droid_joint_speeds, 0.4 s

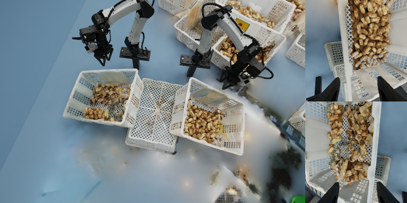R joints -53 66 57 -68 -23 50, 180 -344 343, 43 7 -90, -89 20 -41, 58. L joints 48 83 68 -72 28 -45, 225 346 338, 38 -28 -88, 93 10 36, 58. Camera 731 -8 1291, -34 -3 -94, -14 99 2

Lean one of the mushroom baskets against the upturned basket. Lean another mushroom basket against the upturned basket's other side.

[-0.01, 0.00, 0.00, 0.00, -0.01, -0.01, 0.39, 0.00, 0.01, 0.01, -0.02, 0.00, 0.00, 0.39]
